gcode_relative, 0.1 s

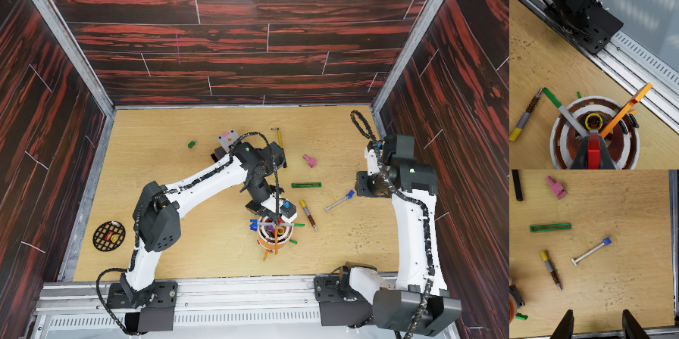R 238 -340 230, 38 -3 -93, -7 -100 0, 41. L 167 -92 167, -50 -44 -75, -67 74 2, 8. Camera -108 -8 936, 50 -3 -86, -3 -100 1

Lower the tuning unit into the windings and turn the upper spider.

T1 G91 G1 X0.0 Y0.0 Z0.0 A0.0 B0.0 C0.0 S41.6
T2 G91 G1 X0.3 Y-0.4 Z0.0 A0.0 B0.0 C0.0 S0.0
